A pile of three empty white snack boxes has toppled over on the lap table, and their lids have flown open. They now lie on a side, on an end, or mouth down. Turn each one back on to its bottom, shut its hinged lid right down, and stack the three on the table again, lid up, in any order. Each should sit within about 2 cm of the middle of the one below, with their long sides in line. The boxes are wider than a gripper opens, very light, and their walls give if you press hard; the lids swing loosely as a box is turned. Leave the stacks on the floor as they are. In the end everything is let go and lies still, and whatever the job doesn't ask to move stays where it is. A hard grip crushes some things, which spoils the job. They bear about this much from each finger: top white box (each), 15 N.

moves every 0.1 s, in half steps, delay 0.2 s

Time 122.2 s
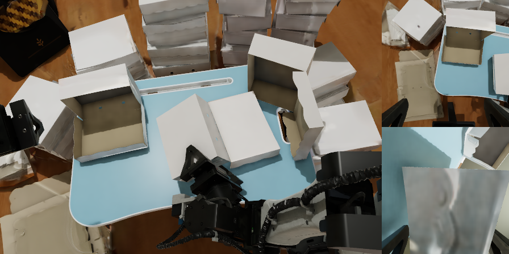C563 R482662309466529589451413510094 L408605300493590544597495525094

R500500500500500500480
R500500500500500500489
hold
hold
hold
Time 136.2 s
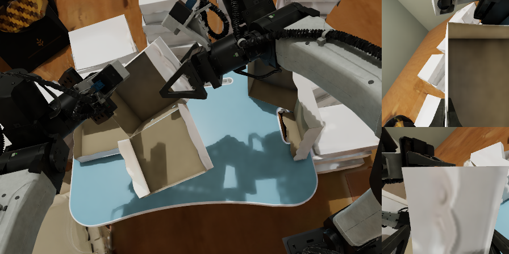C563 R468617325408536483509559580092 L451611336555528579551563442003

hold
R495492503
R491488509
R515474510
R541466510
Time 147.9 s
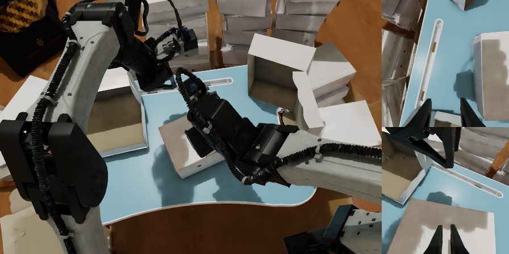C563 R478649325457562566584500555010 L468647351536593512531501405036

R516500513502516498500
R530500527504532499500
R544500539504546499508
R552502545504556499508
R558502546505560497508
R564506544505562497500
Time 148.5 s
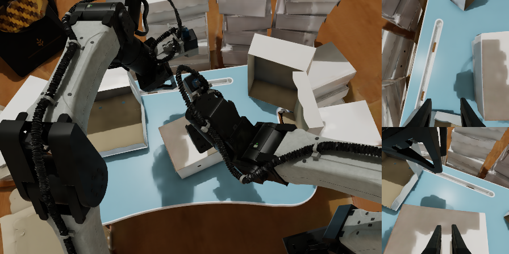C563 R481648330466560573590499543017 L468647351536593512531501405036

R568508543503564494506
R574512542503564494500
R576510542503566492506
R579510539503564492500
R579510537504564490506
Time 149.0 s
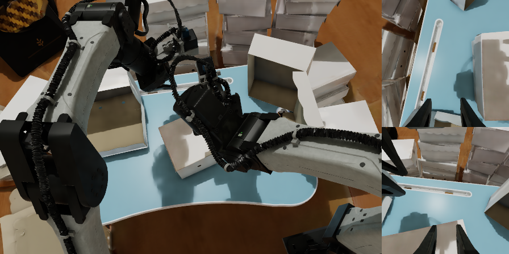C563 R487647338489557581599499515025 L468647351536593512531501405036

R580512533504564490505
R568512519502548490500
R565512512502546490500
R565512510500542488500
R561510514500542488500
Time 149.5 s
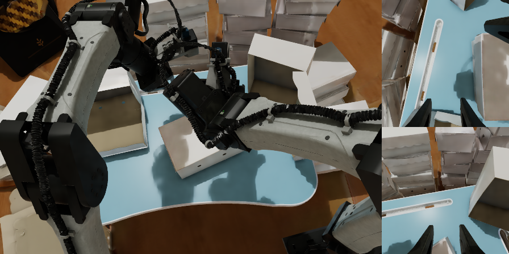C563 R495646347514555582599500483032 L468647351536593512531501405036

R556514505500534486500
R553514498498530486508
R549512498498526486508
R548510502498528486500
R550510502498528486500
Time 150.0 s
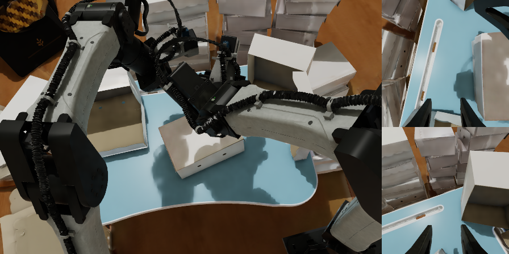C563 R499646351528554579594502466040 L468647351536592512531501405036

R551510500498526486500
R551512498499526484500
R544510493499520484500
R538510490497516483500
R535510485497512483500
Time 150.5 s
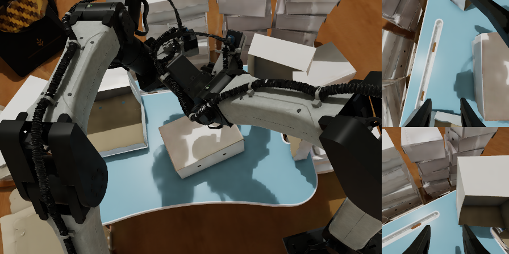C563 R502646353536554577590503456040 L468647351536592512531501405036

R534508487497510483500
R532510487497508483500
R532510489497508483500
R528510488496506485500
R522510489496506487500
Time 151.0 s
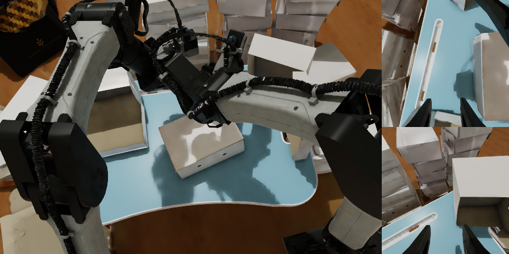C563 R504646353539553576588502453040 L468647351536592512531501405036

R515508492495502491500
R509508493497502495500
R505504497
R502504498
hold
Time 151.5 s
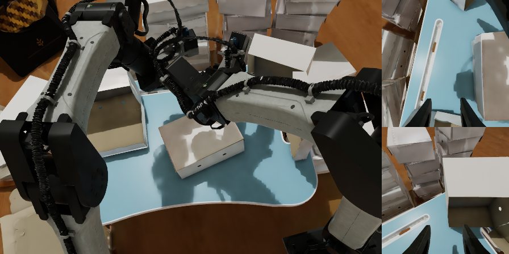C563 R507647352544551574587497451040 L468647351536592512531501405036

hold
hold
hold
hold
hold
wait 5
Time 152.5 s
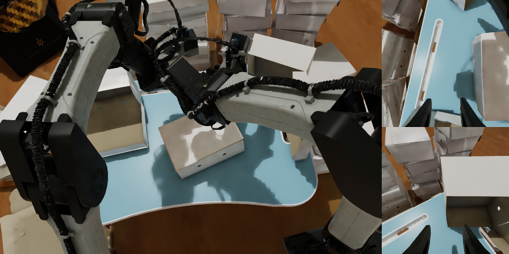C563 R507647352544552573587496451040 L468647351536592512531501405036

R509514520
R520528540
R524536552498498500500
R513536557500494502500
R498524550501490504500
R489516545503488507500
R483506532503490507500
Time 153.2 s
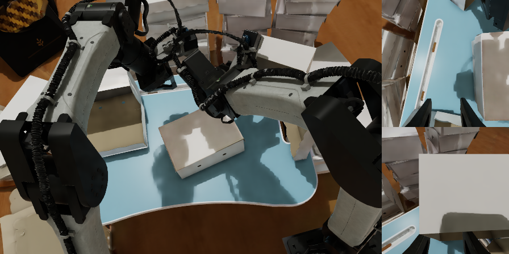C563 R515654358548552570585492448040 L468647351536592512531501405036

R480500523503490507500
R479498515503492507500
R482496511503494507500
R484498510501494506465
R484498510501494504465
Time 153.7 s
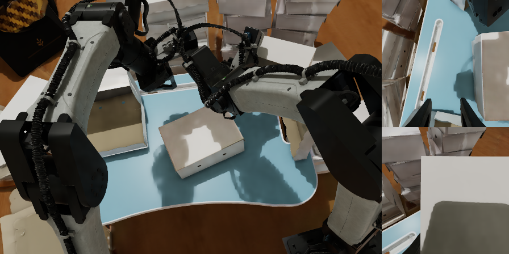C563 R515655361547552572586493449040 L468647351536592512531501405036

R487498508501496504484
R491498507
R493498505
R493498505
R495496503
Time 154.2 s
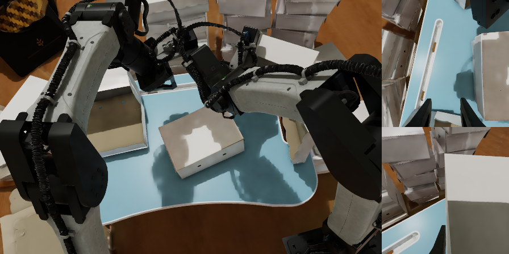C563 R514655362545552573587494451002 L468647351536592512531501405036

R495496503
R495498503
R495496503
R495498503
R498498502
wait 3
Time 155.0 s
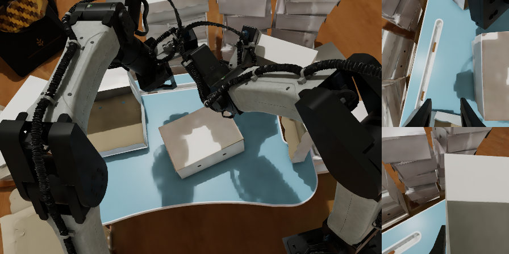C563 R513655362544552573587494451002 L468647351536592512531501405036

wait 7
L472494496
L443488489
L423484486
L428474458
L446464433
L467456416498508500500
L478438405504508499500
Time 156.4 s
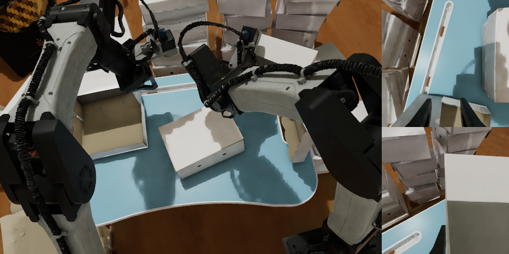C563 R513655362544552573587494451002 L454648349534593512534500406036

L483434402510508500500
L486444407508506499500
L506454412516508502500
L522464412521508505500
L528474427521508507500
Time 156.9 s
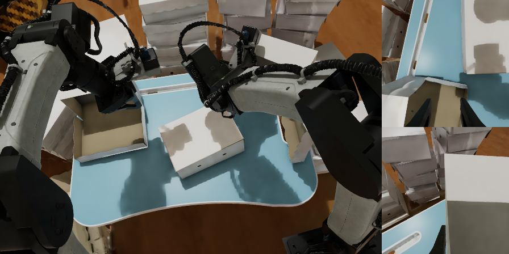C563 R513655362544552573587494451002 L450641335534593513532502405036

L539472443531508511494
L552476454538508514494
L552486450536504514500
R491472503499498504500 L552480452540500514500
R485446504497498508500 L549478457544498515500
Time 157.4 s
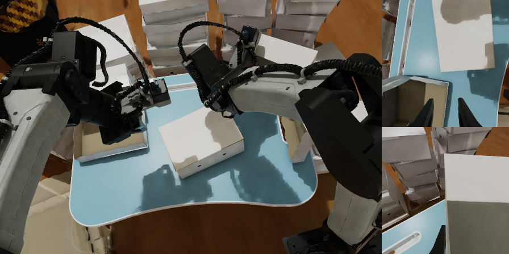C563 R513655362544552573587494451002 L458639317531593521525514404031

R485430504496498510500 L547482461543496513500
R480432499490498515500 L547482461543494513494
R477444490483496518500 L545482460545492513494
R476460488479496517500 L542482464543492511500
R480466475473496518500 L540480462545490509500
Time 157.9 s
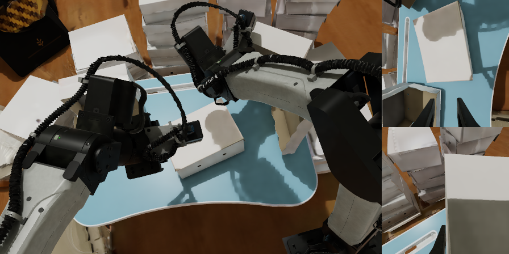C563 R507647366537557573588504453002 L468638306525590536518533407027

R485468465471498520500 L540478466545488509500
R490472462471498518500 L538480465543488507500
R498470451469500517500 L536478467546486505494
R505468442467500517500 L534478467548482506494
R510464439469502517500 L533476469546482503500
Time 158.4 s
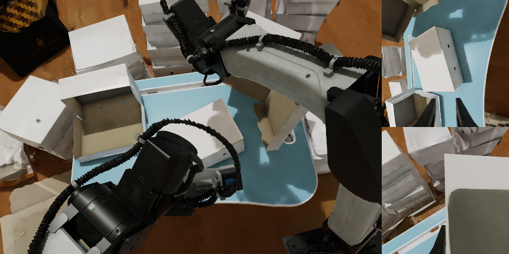C563 R499639364523571567588515455002 L481638293521583551507551414024

R519460432469504517500 L533472469548482502500
R522458425469504519500 L533474469549480500500
R524462427469504517500 L531482468544482501500
R524468423469506517500 L530486466544482503494
R524474423467508519500 L528480464546482503494
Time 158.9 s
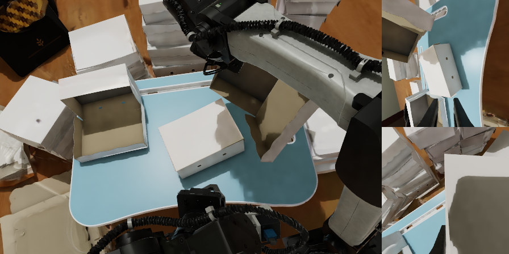C563 R497632356511584554585520451002 L493637281518572567499568427020

R524480425467508517500 L528474464546486501500
R520484426467508517500 L534462463547488497500
R515486428467510519500 L538454462549488496500
R513490431469508517500 L538456462547492495500
R506494434466512521500 L517460480537492494500
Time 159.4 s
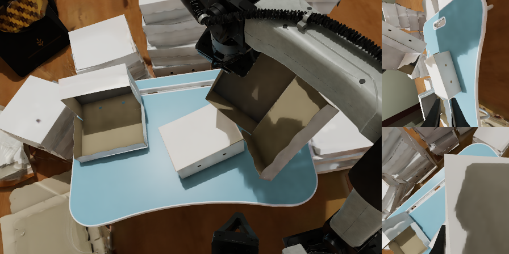C563 R497629345500593538579524444002 L503640270513559580492581441014

R498496435464514525500 L494458501530492493500
R487500441459518528500 L486456510522494491500
R478506446457518530500 L491460509519498493500
R470514457455520529500 L493466507517498495500
R463526464453520527500 L495468507517500495500
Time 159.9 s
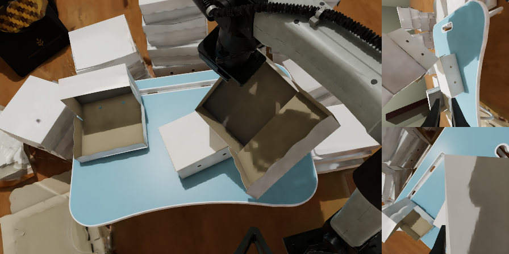C563 R494628337485597521570525433002 L507638265510550586493587451014

R455538475449522526500 L497470508515500494500
R450544482447522526500 L499476504511500496500
R445544489447522526500 L500484502507502497500
R442542495449522526500 L500488500
R443540499454520525500 L500494498
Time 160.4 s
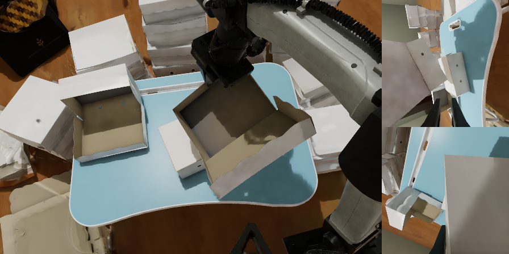C563 R486632335468595501555519419002 L506635267510544589495590457014

R451538502458518522500
R461532502465516519500
R474530498476510512500
R485530496483506507500
R493532493485502504500
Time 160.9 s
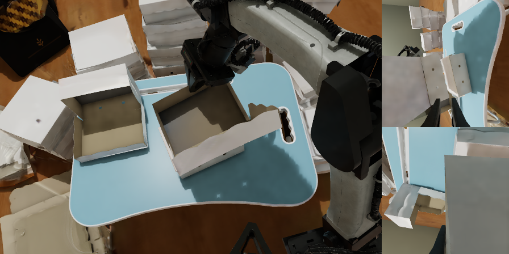C563 R476639337454587485542506410002 L506634266511542590496591458014

R500540488486502502500 L500504500
R504548485484500498500
R507552483484500498500
R506546487484500498500 L500504500
R506546485485500496500 L500504500
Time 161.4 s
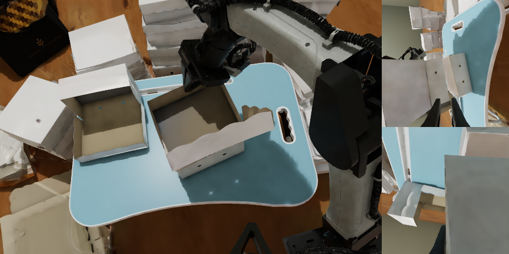C563 R474641338451586485541508409002 L506634266511542590495591458014

R506540485485500496500 L500504500
R509536483485500496500 L500504500
R509534481485500496500 L500504500
R511534481485500496500 L498504500
R511534480485500496500 L498504500
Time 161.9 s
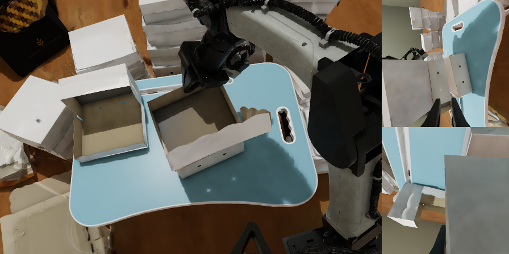C563 R473642338450585485540508409002 L506633266511542590495591458014

R511532480485500494500 L498504500
R509526483487500494500 L498504500
R506516489490500496500 L498504500
R506508491494500499500 L498504500
R506502491
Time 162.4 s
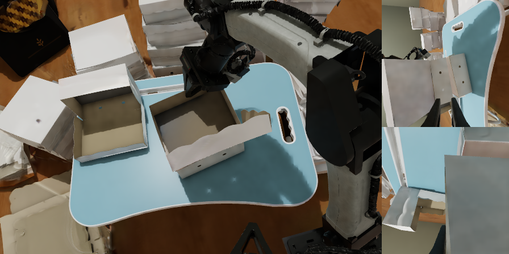C563 R474646337451585482540504409002 L507634266511543590495590458014

R503500494
R503496496
R501496496
R501496496
R500496498
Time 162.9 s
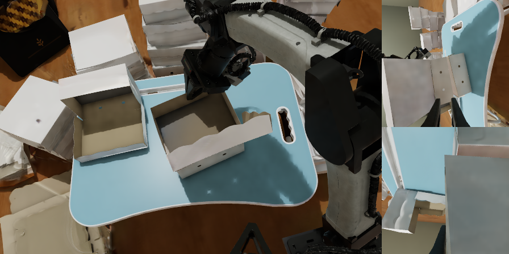C563 R474647337451585480540502408002 L506634266511543590495590457014

R500496498
R500496498
R500496500
hold
R500496500
R500496500
R500504500504498499500
R502512500507498497500
R502518502509496495500 L489508529
R503518509513496496500 L477514555
R499512516517496497500 L475514567
R498508516517496497534 L485514572
